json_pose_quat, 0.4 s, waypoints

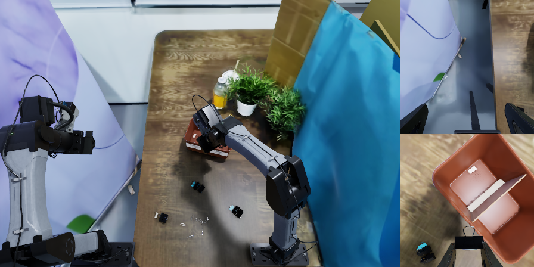R 383 -59 140, 35 17 -92, 55 -83 6, 31. L 274 352 312, 46 0 -89, 0 -100 0, 92. Camera -111 -20 965, 55 -1 -84, 0 -100 1
{"right": {"position": [0.383, -0.059, 0.140], "rotation": [0.028, -0.936, -0.290, -0.198], "gripper": 0.031}, "left": {"position": [0.274, 0.352, 0.312], "rotation": [0.001, -0.972, 0.002, -0.235], "gripper": 0.092}}

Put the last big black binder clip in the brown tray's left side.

{"right": {"position": [0.490, -0.016, 0.132], "rotation": [-0.006, -0.825, -0.507, -0.249], "gripper": 0.000}, "left": {"rotation": [0.001, -0.972, 0.002, -0.236]}}
